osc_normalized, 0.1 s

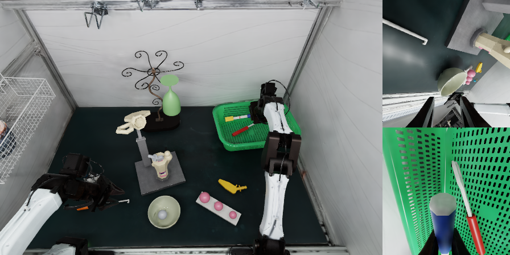R 605 -373 96, 55 4 -83, -82 -14 -55, 18. L 180 189 133, 19 -59 -79, 64 -54 55, 38. Camera -140 -65 878, 65 0 -76, -1 -100 0

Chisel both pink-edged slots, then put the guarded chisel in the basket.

[-0.007, 0.002, -0.049, 0.003, 0.006, 0.000, 1.00, 0.002, 0.068, -0.029, 0.030, 0.039, 0.104, 0.17]
